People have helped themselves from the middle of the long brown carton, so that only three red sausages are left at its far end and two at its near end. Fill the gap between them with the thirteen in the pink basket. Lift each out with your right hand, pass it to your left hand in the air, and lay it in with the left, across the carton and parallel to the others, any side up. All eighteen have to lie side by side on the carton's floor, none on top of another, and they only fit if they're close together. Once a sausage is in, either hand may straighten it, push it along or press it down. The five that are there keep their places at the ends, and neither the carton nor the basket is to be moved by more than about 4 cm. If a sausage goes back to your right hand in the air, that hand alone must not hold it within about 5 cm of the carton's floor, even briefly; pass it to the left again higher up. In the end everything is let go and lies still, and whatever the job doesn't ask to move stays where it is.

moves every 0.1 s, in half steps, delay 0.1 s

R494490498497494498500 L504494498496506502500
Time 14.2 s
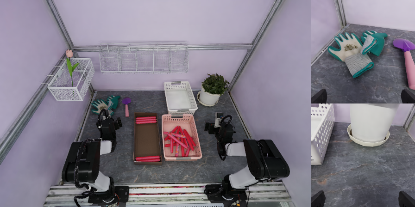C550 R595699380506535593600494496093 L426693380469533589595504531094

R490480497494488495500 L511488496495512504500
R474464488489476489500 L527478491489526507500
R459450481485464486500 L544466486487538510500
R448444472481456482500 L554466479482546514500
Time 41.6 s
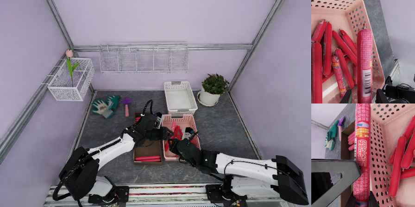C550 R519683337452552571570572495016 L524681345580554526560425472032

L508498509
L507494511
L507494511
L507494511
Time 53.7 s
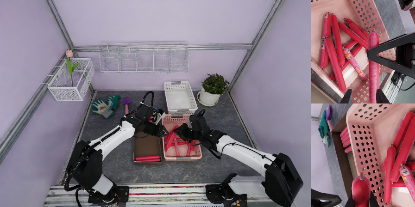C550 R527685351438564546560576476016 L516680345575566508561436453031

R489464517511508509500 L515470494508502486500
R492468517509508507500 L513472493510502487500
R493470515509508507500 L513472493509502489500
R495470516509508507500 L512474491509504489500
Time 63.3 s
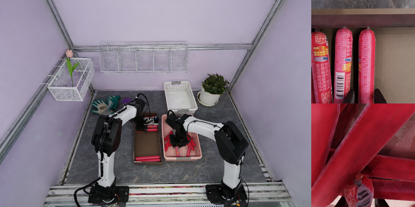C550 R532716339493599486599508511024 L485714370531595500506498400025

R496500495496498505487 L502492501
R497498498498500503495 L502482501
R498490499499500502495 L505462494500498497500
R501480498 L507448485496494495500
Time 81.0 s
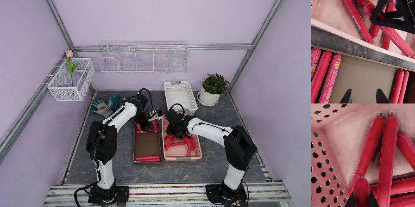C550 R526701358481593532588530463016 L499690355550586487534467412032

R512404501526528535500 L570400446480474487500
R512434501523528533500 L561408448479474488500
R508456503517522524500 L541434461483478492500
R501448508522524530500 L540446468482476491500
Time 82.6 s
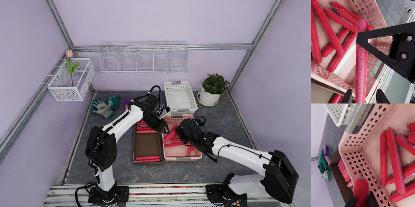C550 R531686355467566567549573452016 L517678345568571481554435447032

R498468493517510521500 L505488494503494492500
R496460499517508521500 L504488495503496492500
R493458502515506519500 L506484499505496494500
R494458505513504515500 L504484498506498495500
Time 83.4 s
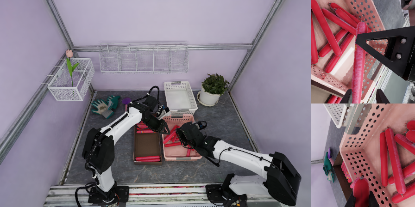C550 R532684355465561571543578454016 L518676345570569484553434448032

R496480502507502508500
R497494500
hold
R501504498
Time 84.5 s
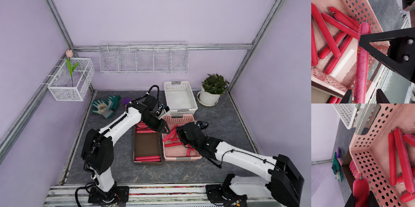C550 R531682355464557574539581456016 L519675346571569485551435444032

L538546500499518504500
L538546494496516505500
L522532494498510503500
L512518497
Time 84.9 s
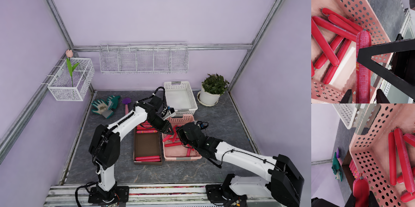C550 R531682355464557574539581456016 L524681345568570478548435442032

L506510502
L506508502
L504510501
L504508501
L504508501500502500478
L504508501499502502478
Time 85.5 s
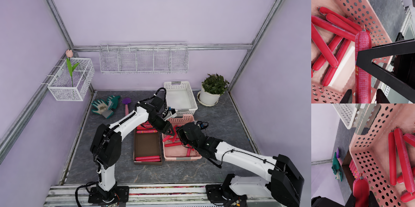C550 R531682355464557574539581456016 L525682345568570478548435441023

L502506501500500500488
L502502501500500500495
R497500498500498500514 L498504499499498502495
R497500498500498500512 L498504499499500502495
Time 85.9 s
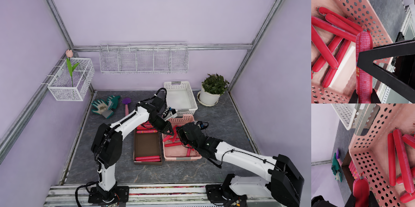C550 R531682355465557574539581456019 L525682345568570478547435440016

R501496493496496495508 L490510503503502502505
R505492486493496492500 L484514508506504505500
R516496469488492483500 L456520514514512508500
R523496457484490478500 L430528519520518513500
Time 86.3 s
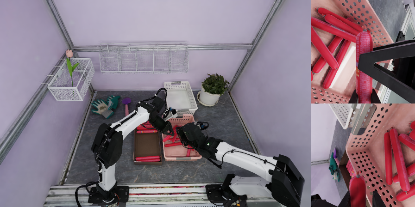C550 R532683353466561572542578454028 L525683345568570477545436437016

R519500459484488475500 L406530520523520516500
R517512465481488472500 L392528522525520517500
R511516476482490474500 L400526511521518516500
R496504489479490471500 L404530503519522518500
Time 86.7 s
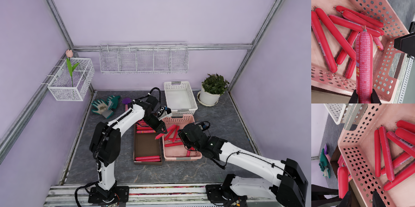C550 R535682348469568566552571451028 L513686351563576481542447426016

R483498499477488467500 L406530503524526518500
R479500501476486466500 L411530504526528518500
R489508491475486463500 L414532504528528519500
R499518482472486461500 L424528499527530521500
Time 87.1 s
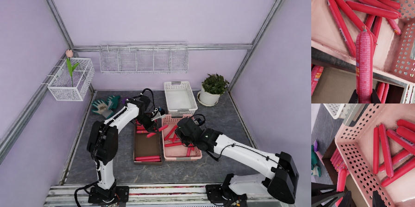C550 R530680349476579557563557448028 L500693354555582484534460415016

R500520480471486459500 L432522500528530519500
R500518480472486461500 L439514500531528519500
R502518481472486461500 L443512499531528519500
R503518480471486459500 L449506501532526517500
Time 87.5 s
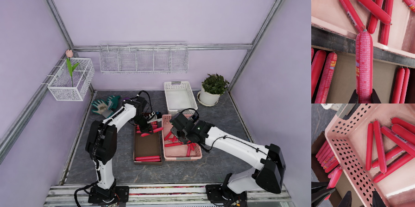C550 R528680348484586548573543447028 L494697355547587487525472407016

R505516481471486459500 L455500506533526516500
R504516482471486459500 L458500502532526517500
R504516482472486461500 L460498502532524517500
R508516483476490469500 L467496500525516514500
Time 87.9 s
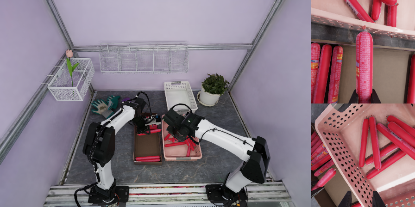C550 R525680348495592538581526448028 L491698356541591494513487402016

R508514486480492474500 L472494496519512512500
R509512489484494478500 L477494494514508508500
R499508494486494482500 L477494490511506509500
R499510494488496483500 L480494487509504507500
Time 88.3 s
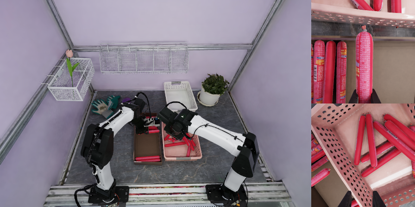C550 R524681347501595532584517449028 L489699356538593498507495400016

R504512495488496486500 L483492489508502506500
R508512493491498488500 L483490492506500505500
R511512493493498489500 L486490492
R509510495493498489500 L486490492
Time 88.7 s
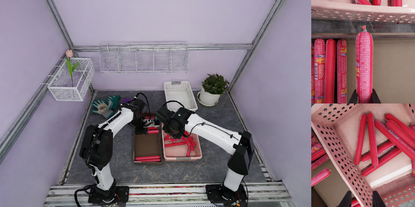C550 R524681348502595531585514449028 L488699356536593500506497400016

R508510496495498491500 L489492491
R505510496495500494500 L492496494
R504506498 L494502495
L495504496
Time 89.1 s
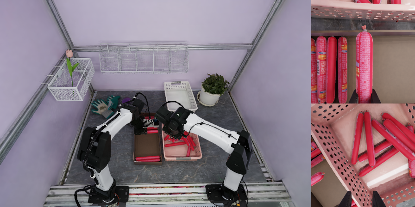C550 R524682347505596529586510450028 L487697356535594502506500400016

L498502496
L498502496
L500502497
hold
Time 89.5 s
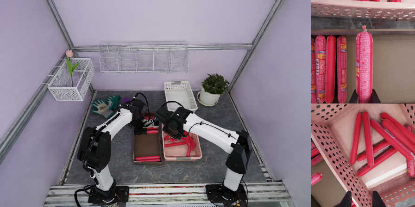C550 R525682347506596528586510450028 L487697355535594502506499400016

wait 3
L503508510
L502518520
L501538534
L503558548499500502500
L503572545
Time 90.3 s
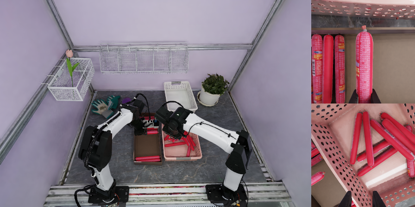C550 R525682347506596528586510450028 L486702356534594498506496400016

L503574538
L503560525507500498500
L500554513507500498500
L497538510
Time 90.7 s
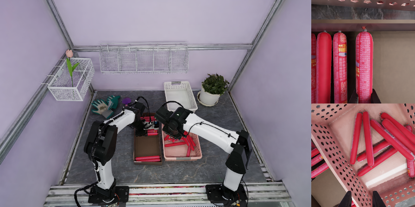C550 R525682347506596528586510450028 L487711358534594499506496400016

L498524509
L499512517
L500508523
L498508526
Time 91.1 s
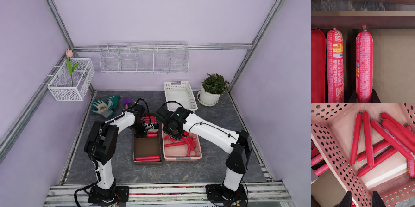C550 R525682347506596528586510450028 L486713358534594500506497400016

L498508532
L499508530
L502506524
L501504518
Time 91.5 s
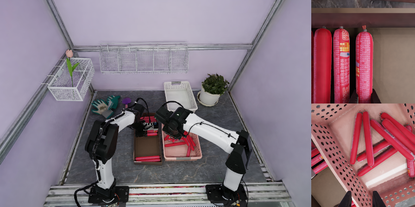C550 R525682347506596528586510450028 L486713360534594500506498400016

L502504517
L502506517500500500514
L501506516500498500509
L499506512500498500505
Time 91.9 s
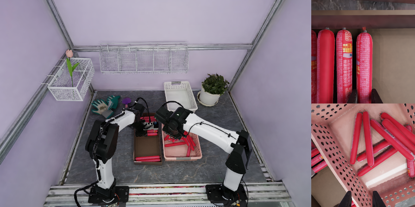C550 R525682347506596528586510450028 L486713361534594501506498400026

L499504504
R496500502 L500494503
R492500504 L502484504
R481514511499502504494 L490462500
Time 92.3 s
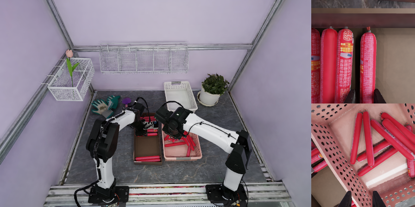C550 R524682347505596528586510450027 L486713362534594501507499400025

R472526519497504510494 L479444494
R472546526494506518500 L457432487
R471560531493508525500 L442420480
R479566534493510528500 L437418476
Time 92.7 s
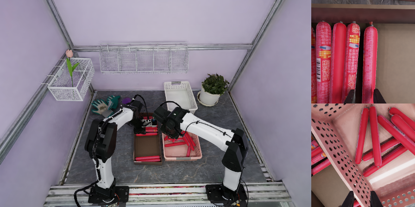C550 R520687350500597526584514448022 L481707363534594501509498400025

R484578533492510529500 L448430475
R483582535493510535500 L461444472500506497500
R485574529495508532500 L475458473498506499500
R485574526498506529500 L491466483500506497500
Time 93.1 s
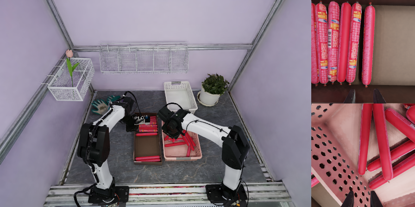C550 R521700354491597520578520441022 L472700361533594501509498400025

R480574525500504526500 L502470494501506496500
R484572521501502521500 L507474501501504496500
R489566514502502514500 L506480505
R493556509503500510500 L506486505
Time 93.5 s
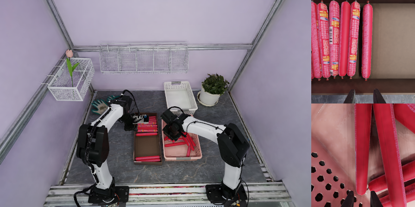C550 R521711356483597519575525439022 L472697363533594502507500400025

R494536505504500508500 L506494499
R501530496 L505498494
R505522494 L505500491
R502516494 L505498491
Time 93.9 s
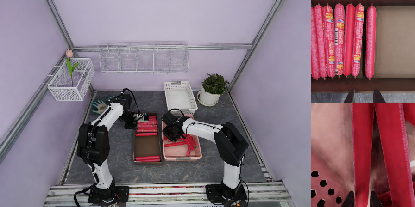C550 R520714357480596521574529439022 L472696364533594502507500400025

R502514494 L505498491
R504514495 L506498492
R502514494 L505498494
R502512494 L504498495
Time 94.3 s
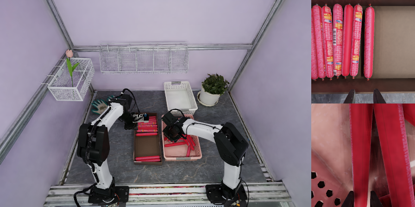C550 R520715357480596521574529439022 L472696363534594501507499400025

R502506497500500500488
R502506497498500499488
R502504497498500499493
R502504497498500499494
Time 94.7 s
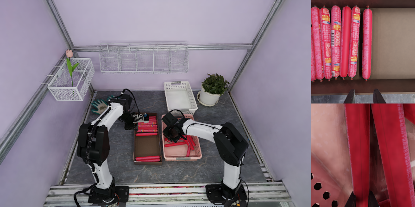C550 R520715357479595521574530439016 L473696362535594500507498400025

R504496495498500499494 L514492498498496499508
R505488496498500499494 L528484494497494498508
R509468492503500502504 L552472485494488495505
R514448488505500506500 L571464477489484494500
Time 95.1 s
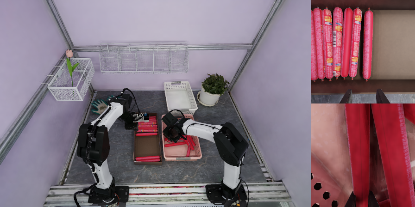C550 R520715357479596521574529439016 L476694362536593500509496400032

R517428485508502509500 L585456470486482492500
R512428491508502509500 L561462477489482494500
R510410497515504514500 L557462476489480494500
R510404497518504516500 L561460471486478495500
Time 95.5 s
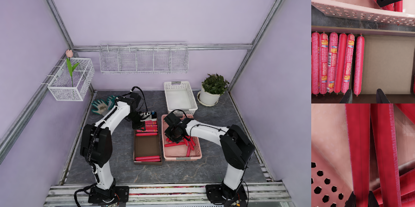C550 R522708354476594524573533440016 L487690359538592497515490402032

R515392494518504519500 L575450469488478493500
R508404499518504516500 L564456474491482493500
R504408495518506519500 L562458475489480494500
R503416487518506519500 L563458478486476495500
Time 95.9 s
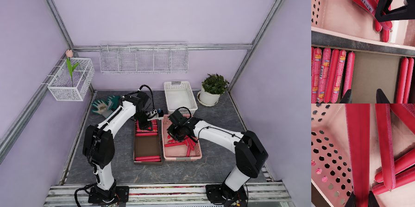C550 R523698353470591530570542442016 L496685355541591495520485403032

R502418484518506519500 L565454482488478493500
R486416482524508524500 L574456479485476491500
R468422475531508529500 L574466477477472490500
R461430475534508531500 L573470478475468490500
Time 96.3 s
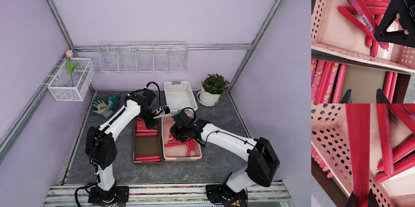C550 R523691348464586535565551443016 L507677353546589494529479407032

R460426486537510534500 L569470480475466490500
R463422502539514538500 L562472485475466490500
R468422503540514539500 L557472491475466490500
R471420505540514539500 L552484498475466490500
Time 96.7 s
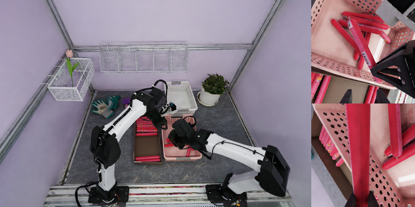C550 R519688343455577545557563448016 L516672351551585492540467415032

R470412509541514542500 L547494498475468490500
R472410513542516543500 L537508498476468489500
R477412513541516545500 L532514502480468487500
R484430508535514537500 L526516502484472488500
